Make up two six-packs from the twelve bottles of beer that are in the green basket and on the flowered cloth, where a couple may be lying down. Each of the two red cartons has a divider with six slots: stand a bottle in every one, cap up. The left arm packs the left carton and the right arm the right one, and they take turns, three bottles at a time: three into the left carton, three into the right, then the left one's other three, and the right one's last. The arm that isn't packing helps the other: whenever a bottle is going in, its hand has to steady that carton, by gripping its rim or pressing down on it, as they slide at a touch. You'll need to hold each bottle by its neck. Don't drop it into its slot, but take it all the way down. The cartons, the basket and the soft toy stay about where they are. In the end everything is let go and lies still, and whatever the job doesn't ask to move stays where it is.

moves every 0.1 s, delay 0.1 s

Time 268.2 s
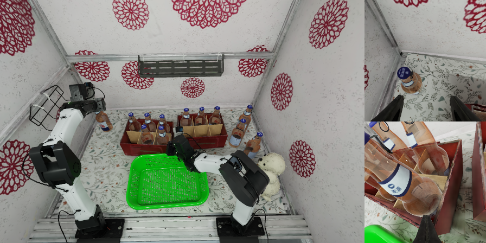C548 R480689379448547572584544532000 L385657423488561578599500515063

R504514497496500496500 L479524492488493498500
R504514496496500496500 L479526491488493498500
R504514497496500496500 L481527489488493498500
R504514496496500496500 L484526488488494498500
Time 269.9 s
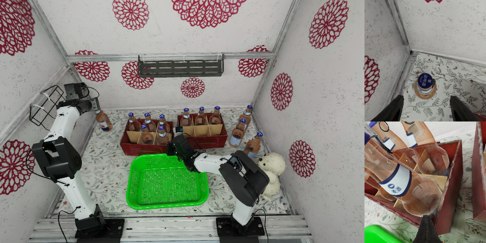C548 R480689379448547572584544532000 L373661425482565574597501524063

R504514496496500496500 L502507493495499499500
R504514496496500496500 L502502496
R504514496496500496500 L502500498
R504514496496500496500
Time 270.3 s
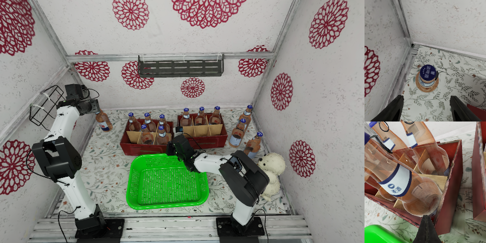C548 R480689379448547572584544532000 L373664423481569570597501526063

R504514496496500496500
R504514496496500496500
R504514496496500496500
R504514497496500496500 L497509512502501500500
R504514497496500496500 L495519522504501501500
R504514496496500496500 L495522525505501501500
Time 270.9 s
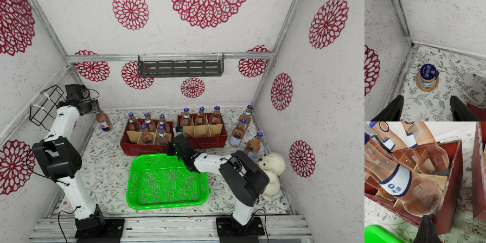C548 R480689379448547572584544532000 L373665424481569570597501526063

R504514497496500497500 L496529526503501501500
R504514496496500496500 L496533524
R504514496496500496500 L497530520501501500500
R504514496496500496500 L498528516
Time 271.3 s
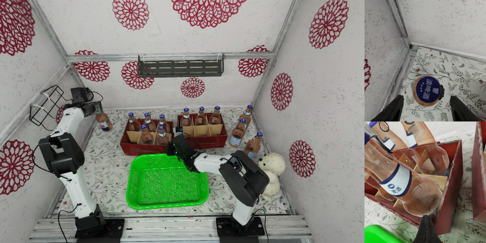C548 R480689379448547572584544532000 L371674431481568570597501526063

R504514496496500496500 L499523512500501500500
R504514496496500496500 L499512509501501500486
R504514496496500496500 L499507507501501500486
R504514496496500496500 L500502505501501500493
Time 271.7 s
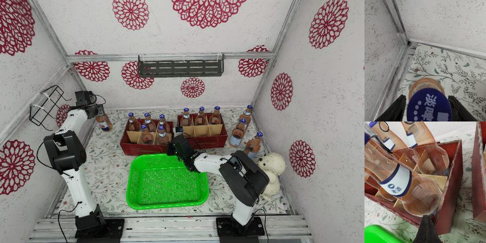C548 R480689379448547572584544532000 L371682433481570569597501526054

R504514496496500496500 L500498505
R504514496496500496500 L500497505
R504514496496500496500 L500499504
R504514496496500496500 L501500503501501500460
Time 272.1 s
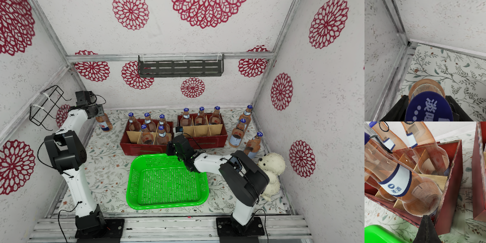C548 R480689379448547572584544532000 L371682434481570569597501526050

R504514496496500496500 L501501502501500500460
R504514496496500496500 L500500502501500500460
R504514496496500496500 L500501501501500500460
R504514496496500496500 L500500501501500500460
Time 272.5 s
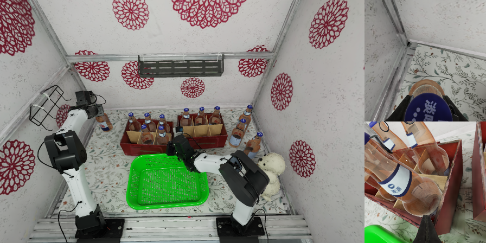C548 R480689379448547572584544532000 L371682434481570569597501525042

R504514496496500496500 L498476507508500502490
R504514496496500497500 L496452513515500504490
R504514496496500496500 L496433515520500505490
R504514496496500496500 L495413518526500507490
R504514496496500496500 L495414518525500506490
R504514496496500496500 L495415518525500506490
R504514496496500496500 L495415517525500506490
R504514496496500496500 L495415517525500506490
R504514496496500496500 L495415518525500506490
R504514496496500496500 L495415518525500506490
R504514496496500496500 L496418517525500506490
R504514496496500496500 L496426515523500506490
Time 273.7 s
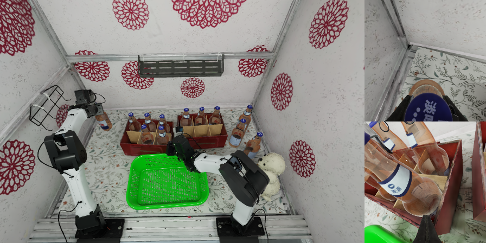C548 R480689379448547572584544532000 L370678435481567571597501525042

R504514496496500496500 L501422501516500504490
R504514496496500496500 L507414487510500502490
R504514496496500496500 L506424486508500502490
R504514496496500496500 L513429472507501502490
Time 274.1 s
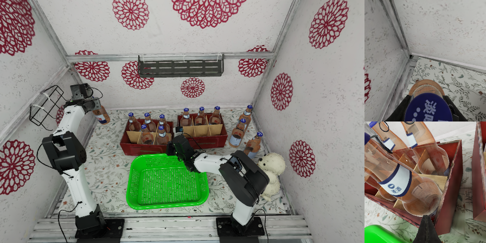C548 R480689379448547572584544532000 L370665436480562576597501526042

R504514496496500496500 L522441462504502501490
R504514496496500496500 L527462456500503500490
R504514496496500496500 L530480457497504499490
R504514497496500496500 L528495463495504499490
